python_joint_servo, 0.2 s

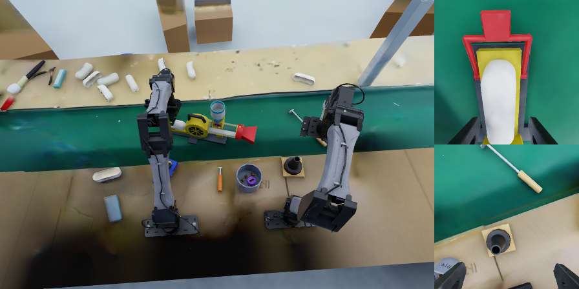R joints -22 70 79 -77 0 -2, 236 -321 233, 34 -13 -93, -35 -94 1, 92. L joints -1 134 121 -74 -1 -74, 466 228 54, 2 2 -100, 95 -30 2, 50. Camera -193 49 982, 48 -1 -88, -6 -100 -2
right.servo_j([-0.387, 1.214, 1.384, -1.351, 0.001, -0.032])
right.gripper.move(0.092)
left.servo_j([-0.011, 2.346, 2.111, -1.298, -0.009, -1.284])
left.gripper.move(0.050)

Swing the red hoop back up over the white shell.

left.servo_j([0.059, 2.313, 2.158, -1.306, 0.140, -1.147])
